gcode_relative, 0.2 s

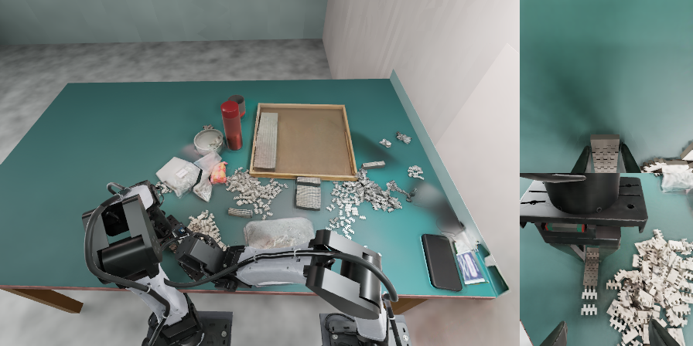R 191 241 80, 48 57 -67, 76 -65 0, 59. L 235 328 14, -13 -13 -98, 74 -67 -1, 20. Camera -96 21 809, 62 4 -78, 2 -100 -3

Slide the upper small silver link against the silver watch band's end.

T1 G91 G1 X-0.4 Y0.5 Z-0.9 A-0.1 B-0.1 C-0.2 S59.7
T2 G91 G1 X0.0 Y0.0 Z0.0 A0.0 B0.0 C0.0 S15.8
